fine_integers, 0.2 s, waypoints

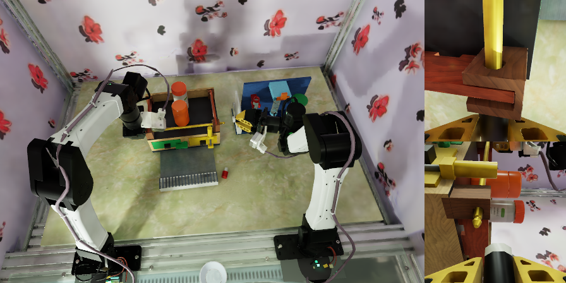R 396 -132 135, 25 97 1, -6 0 100, 19. L 381 212 123, 20 8 -98, -98 -6 -21, 18. Camera -117 -19 841, 52 -2 -85, -7 -100 -2
39568,-13212,13508,1930,20551,20691,1872,38073,21236,12342,-21468,20109,-1399,1773

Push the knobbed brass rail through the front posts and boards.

39693,-13078,11878,2454,21180,20917,672,38073,21236,12342,-21443,20185,-1281,0
